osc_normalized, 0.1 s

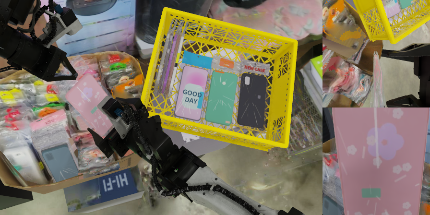R 272 -17 161, 60 69 -40, 75 -66 -1, 94. L 342 51 247, -8 -63 -77, -53 -63 57, 1. Camera 51 -79 928, 30 -8 -95, -3 -100 8

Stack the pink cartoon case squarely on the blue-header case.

[0.014, 0.012, -0.010, 0.000, 0.000, 0.000, -1.00, -0.003, 0.001, 0.000, 0.000, 0.000, 0.000, 1.00]
